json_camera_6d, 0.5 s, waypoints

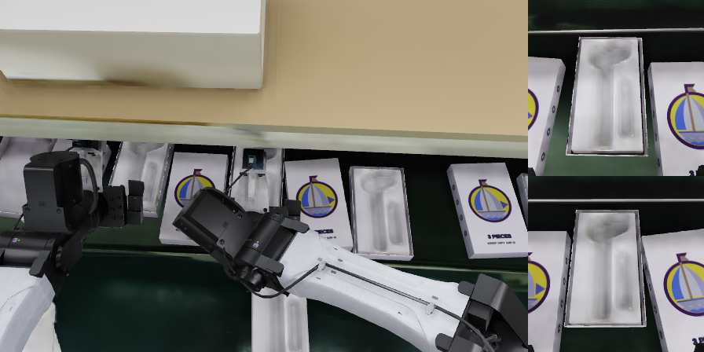R -12 46 757, 5 -32 95, 100 5 -4, 94. L -252 17 768, 6 -31 95, 100 6 -4, 93. Camera 857, -1 -48 -88
{"right": {"position": [-0.012, 0.046, 0.757], "rotation": [0.036, -0.947, -0.321, 0.998, 0.051, -0.040], "gripper": 0.094}, "left": {"position": [-0.252, 0.017, 0.768], "rotation": [0.039, -0.949, -0.312, 0.998, 0.055, -0.044], "gripper": 0.093}}

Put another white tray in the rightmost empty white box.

{"done": true}
